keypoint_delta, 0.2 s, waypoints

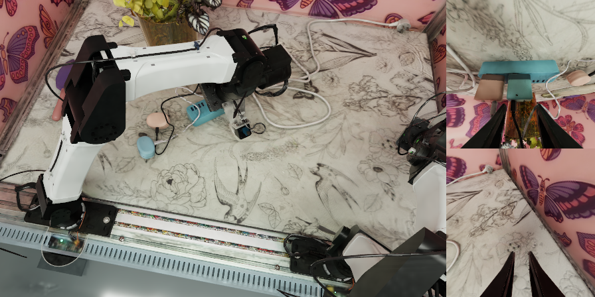R 442 580 311, 46 65 60, 79 0 -61, 24. L -14 605 440, -26 84 47, -88 -2 -47, 50. Camera 700, 0 90 43, 100 0 0

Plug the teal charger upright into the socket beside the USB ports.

R500500500496500503504500497 L511475475496500499504499505
